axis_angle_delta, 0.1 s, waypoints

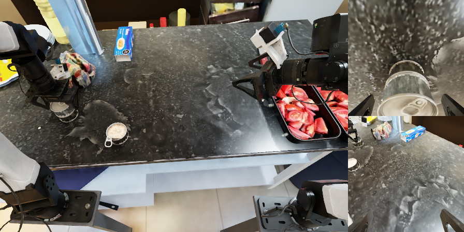R 308 -174 197, 49 70 -51, 82 -58 -1, 93. L 293 383 54, -3 0 -100, -1 -100 1, 94. Camera -80 -1 562, 56 3 -83, 3 -100 -1

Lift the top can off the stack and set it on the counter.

right position: 0.0 0.0 0.0; rotation: 0.48 -0.02 0.88 0.8; gripper: 9.4
left position: 0.1 0.0 -0.2; rotation: -0.78 -0.37 -0.51 0.5; gripper: 9.5
